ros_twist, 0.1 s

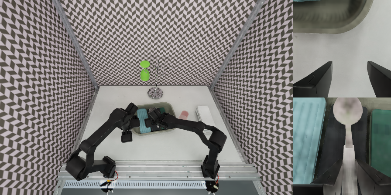R 337 8 69, 60 18 -78, 30 -95 1, 12. L 220 202 143, 20 4 -98, -97 -15 -20, 40. Camera -124 69 877, 64 1 -77, 0 -100 -1

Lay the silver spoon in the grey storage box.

right_twist: {linear: {x: -0.002, y: -0.002, z: -0.068}, angular: {x: 0.00, y: 0.00, z: 0.00}}
right_gripper: {position: 0.000}
left_twist: {linear: {x: 0.000, y: 0.000, z: 0.000}, angular: {x: 0.00, y: 0.00, z: 0.00}}
left_gripper: {position: 0.040}
